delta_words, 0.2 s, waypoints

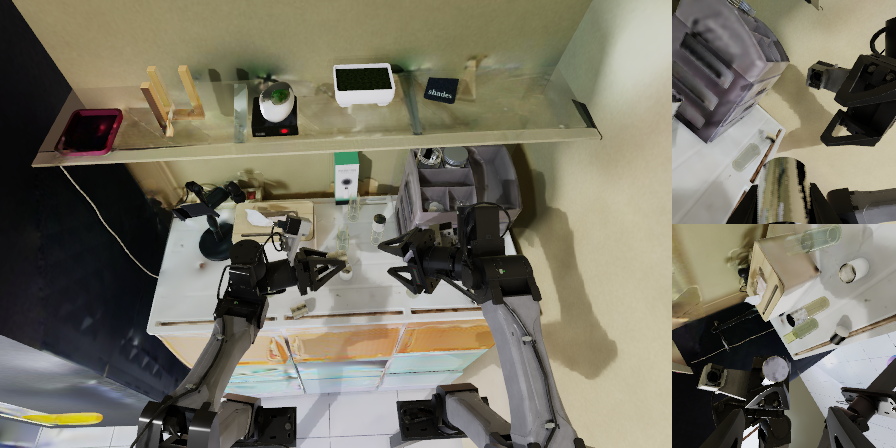R 105 644 342, -73 57 38, 35 79 -50, 57. L 3 683 354, 96 6 28, 25 -64 -73, 31. Camera 903, 0 84 55, 100 0 0

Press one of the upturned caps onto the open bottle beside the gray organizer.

R left 39 up 8 away 3 tipnear 4 ccw 2 tipleft 15 open 1 L left 2 up 18 near 2 tipaway 4 cw 1 tipright 1 close 31
